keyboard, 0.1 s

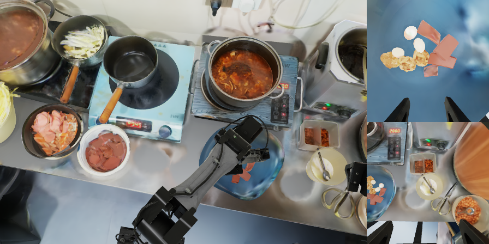R 441 697 112, 9 87 48, 99 -2 -16, 92. L 143 919 177, 13 99 1, 8 0 -100, 48. Camera 1018, 0 95 32, 100 0 0

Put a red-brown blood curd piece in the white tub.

L> d1 f13 s3 x5
